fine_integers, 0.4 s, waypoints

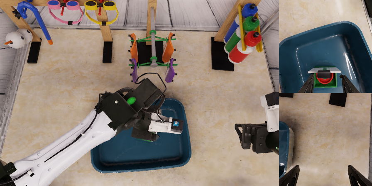R 252 -329 218, 52 6 -85, 10 -100 -1, 87. L 251 -60 137, -12 -52 -85, -98 21 1, 49. Camera 154 -4 754, 34 1 -94, 2 -100 0
25185,-32919,21792,-29884,-1396,-8369,8716,25116,-5965,13730,16782,-20702,4721,4933

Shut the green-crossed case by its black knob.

25152,-32935,21780,-29876,-1427,-8315,8780,25533,-6757,11730,17059,-20785,4686,4998
